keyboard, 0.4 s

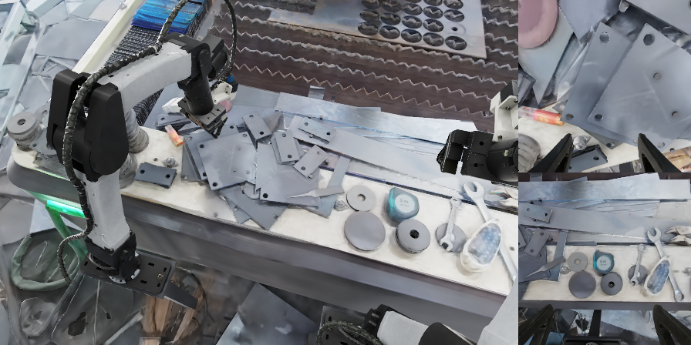R 352 449 256, 11 89 44, 97 0 -26, 93. L -133 658 482, 1 100 1, 77 0 -64, 62. Camera 753, 0 88 47, 100 0 0

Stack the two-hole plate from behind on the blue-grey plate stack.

L> d77 f8 w46 q38 l1 z5
